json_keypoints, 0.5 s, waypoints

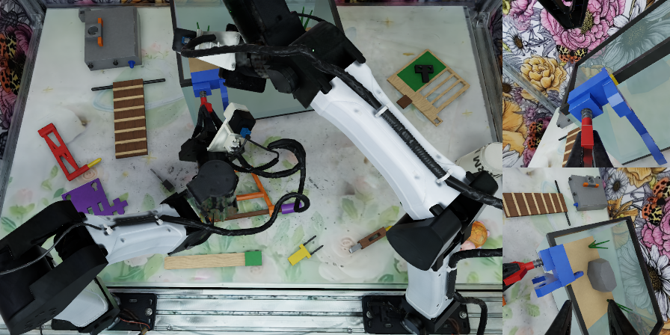R 404 54 286, 54 46 -70, 83 -18 52, 35. L 346 100 189, 98 18 -3, 13 -79 -60, 8. Camera -1 3 844, 34 2 -94, 1 -100 -2
{"right": {"points": [339.2, -1.1, 370.4, 381.2, 59.1, 271.7, 426.7, 49.3, 300.1]}, "left": {"points": [228.1, 77.9, 192.7, 347.8, 88.6, 180.7, 344.1, 111.2, 197.7]}}

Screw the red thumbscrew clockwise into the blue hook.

{"right": {"points": [339.3, -1.1, 370.4, 381.2, 59.1, 271.6, 426.8, 49.3, 300.1]}, "left": {"points": [230.5, 75.4, 188.5, 347.6, 101.6, 178.3, 348.1, 99.2, 198.2]}}
